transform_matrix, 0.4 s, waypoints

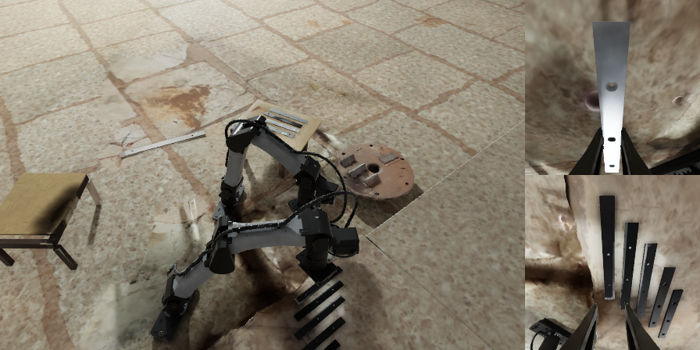R 405 -82 189, 7 2 -100, 82 -57 5, 33. L 307 203 71, -2 0 -100, -73 -69 1, 21. Camera 408 -583 1112, -21 66 -72, 95 31 0
right matrix: 0.568 0.820 0.074 0.405 0.821 -0.571 0.016 -0.082 0.055 0.052 -0.997 0.189; gripper: 0.033
left matrix: 0.687 -0.726 -0.019 0.307 -0.726 -0.688 -0.001 0.203 -0.013 0.015 -1.000 0.071; gripper: 0.021

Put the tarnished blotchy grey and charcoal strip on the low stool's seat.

left matrix: 0.665 -0.747 -0.018 0.309 -0.747 -0.665 0.008 0.225 -0.018 0.009 -1.000 0.108; gripper: 0.000
